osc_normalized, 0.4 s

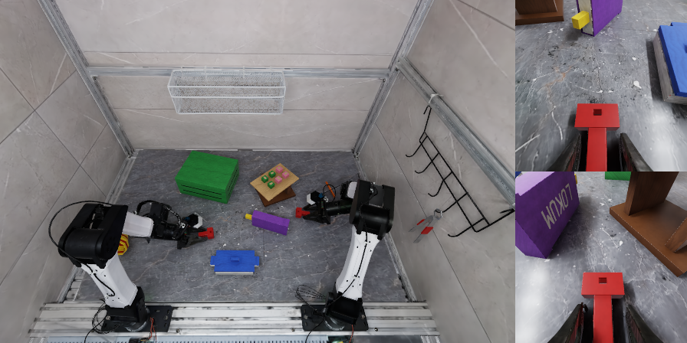R 374 -271 15, 12 86 -50, 99 -13 1, 37. L 279 143 12, 15 -86 -49, -99 -17 0, 35. Camera -138 -54 877, 65 -1 -76, -1 -100 1

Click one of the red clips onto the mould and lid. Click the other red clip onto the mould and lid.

[0.000, 0.000, 0.000, -0.003, -0.006, 0.001, 0.27, 0.000, 0.000, 0.000, 0.000, 0.000, 0.000, 0.29]
